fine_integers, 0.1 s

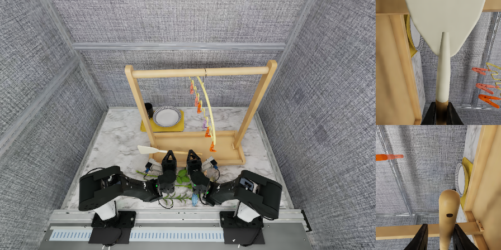R 269 -65 168, 98 19 -3, -3 3 -100, 31. L 275 40 162, 100 2 -5, 5 -1 100, 13. Camera -124 -51 892, 62 0 -78, 0 -100 0
26943,-6470,16770,-12946,11066,-10343,3087,27499,4025,16164,12457,12534,12083,1297

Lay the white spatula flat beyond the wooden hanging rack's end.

27099,-6384,16458,-12921,11095,-10195,2990,27499,4025,16165,12457,12534,12083,0
